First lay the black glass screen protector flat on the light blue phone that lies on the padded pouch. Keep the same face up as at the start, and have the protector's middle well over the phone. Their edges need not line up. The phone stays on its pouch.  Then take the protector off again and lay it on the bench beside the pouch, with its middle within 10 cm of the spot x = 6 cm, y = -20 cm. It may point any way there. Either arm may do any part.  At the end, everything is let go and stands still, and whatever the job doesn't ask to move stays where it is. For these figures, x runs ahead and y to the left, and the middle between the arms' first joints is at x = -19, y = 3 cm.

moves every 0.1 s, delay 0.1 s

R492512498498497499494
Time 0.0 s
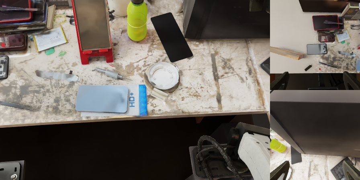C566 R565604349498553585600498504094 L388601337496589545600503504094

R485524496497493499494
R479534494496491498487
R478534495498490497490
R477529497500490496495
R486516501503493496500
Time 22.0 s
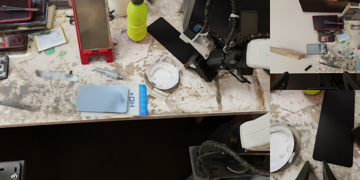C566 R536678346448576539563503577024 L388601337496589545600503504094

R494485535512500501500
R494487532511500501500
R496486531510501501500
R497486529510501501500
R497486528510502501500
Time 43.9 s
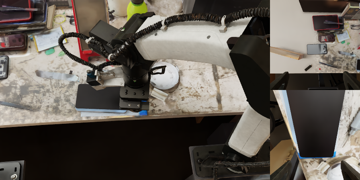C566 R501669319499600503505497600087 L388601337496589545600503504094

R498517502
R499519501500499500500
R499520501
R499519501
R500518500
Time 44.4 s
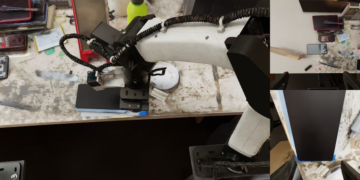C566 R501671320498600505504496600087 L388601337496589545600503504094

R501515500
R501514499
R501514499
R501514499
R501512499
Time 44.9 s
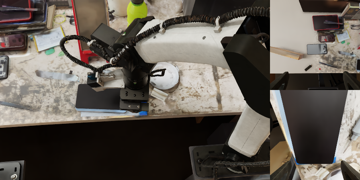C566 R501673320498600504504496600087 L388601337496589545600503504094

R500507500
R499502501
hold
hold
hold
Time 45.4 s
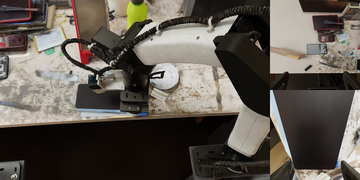C566 R501675320498600504504496600087 L388601337496589545600503504094

R501500499500500500478
R501500499500500500478
R501500499500500500488
R501500500500500500495
R501500499500500500495
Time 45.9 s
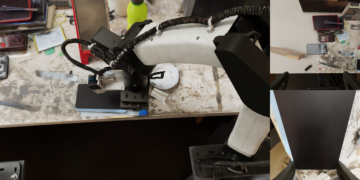C566 R501675320498600504504496600071 L388601337496589545600503504094

R501500499500500500495
R501499499500500500505
R501499500
R501499499
R500499499
R501496499
R501493500
R514483496498502497500
R527473492496505494500
R540470491496509494500
R546471492497513496500
R544478492497513496500
R545483493497514497500
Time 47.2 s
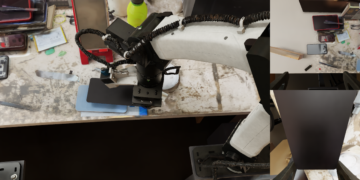C566 R513668319501600502514498599071 L388601337496589545600503504094

R544485495498515498500
R538486495499514498500
R538486497499514499500
R539488499499515499500
R537491498499514499500
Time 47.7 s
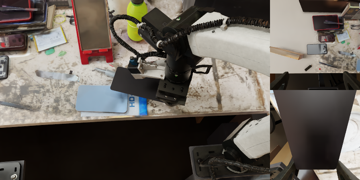C566 R528665319501600502533498594071 L388601337496589545600503504094

R537492498499513499500
R539493500500512499500
R535494500500511499500
R536496501500511500500
R537498503501511500500
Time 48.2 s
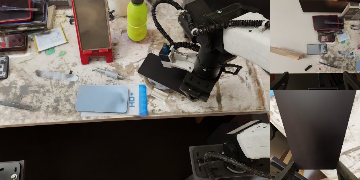C566 R542664320501600503552497585071 L388601337496589545600503504094

R535499504501511500500
R532503506502510500500
R530507509503510499500
R529509511504510499500
R520505513505506499500
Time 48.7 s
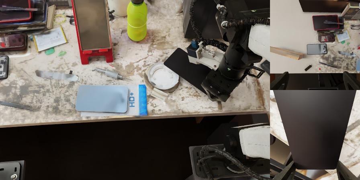C566 R557668320502600501569498573071 L388601337496589545600503504094

R514507513504504499500
R510510511503502499500
R509513508501503499500
R508511508501503499500
R507508509502502498500
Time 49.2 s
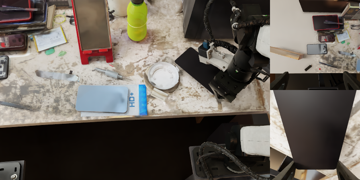C566 R561672321502600501573497568071 L388601337496589545600503504094

R505507508502501499500
R503507506
R502505505
R501504505
R501504506501500499500
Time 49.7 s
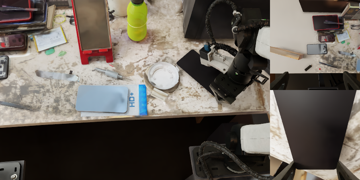C566 R562675321503600502574497567071 L388601337496589545600503504094

R501503505
R501503504
R501501504
R501500505
R501499505
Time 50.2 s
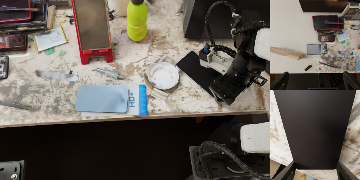C566 R562677321503600501574497567071 L388601337496589545600503504094

R501498505
R501498505
R501498504
R500498504
R500498505
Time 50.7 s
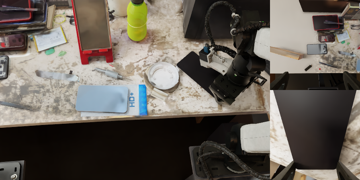C566 R562677321504600501574497567071 L388601337496589545600503504094

R500498505
R500498504
R500497504
R500498503
R500498502
hold
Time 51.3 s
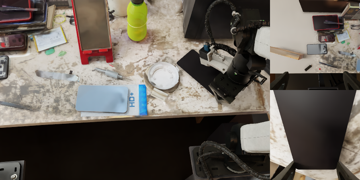C566 R562676322504600502574496567071 L388601337496589545600503504094

hold
hold
R499500499499500500517
R499500499499500500517
R500500499499500500511
R500501498
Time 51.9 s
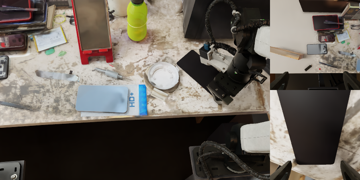C566 R562676323504600503574495567086 L388601337496589545600503504094

R500501498
R500501498
R500492498
R500483498
R502471495
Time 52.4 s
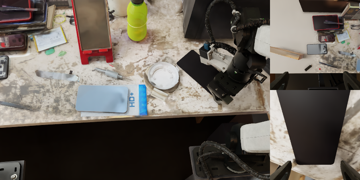C566 R563675324504600503574496567086 L388601337496589545600503504094

R503462491
R505457485
R508456480496500500500
R509464476495500500500
R508471475494499500500
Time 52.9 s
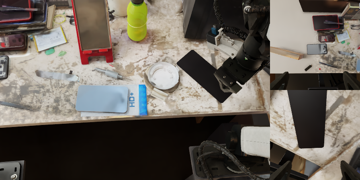C566 R564659325504600506575493566086 L388601337496589545600503504094

R504483478494499501500
R502491482495498501500
R501496487496498500500
R500497490
R500497492
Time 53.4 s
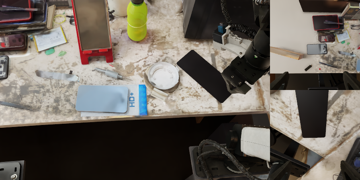C566 R566656321504600502574496567086 L388601337496589545600503504094

R500497493
R500497494
R500498496
R500499498
hold
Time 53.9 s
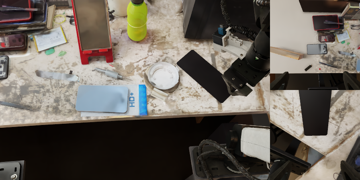C566 R565655319504600501574496567086 L388601337496589545600503504094

hold
hold
hold
hold
hold
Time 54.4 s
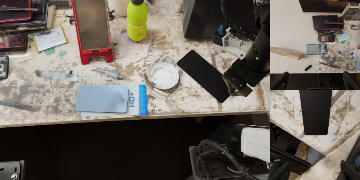C566 R565655319504600501574497567086 L388601337496589545600503504094

hold
hold
hold
hold
hold
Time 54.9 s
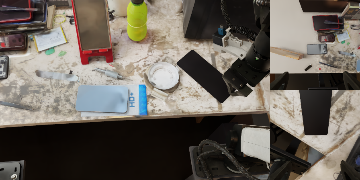C566 R565655319504600501574497567086 L388601337496589545600503504094

hold
hold
hold
hold
hold
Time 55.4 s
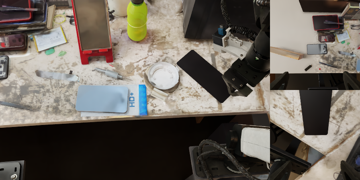C566 R565655319504600501574497567086 L388601337496589545600503504094

done
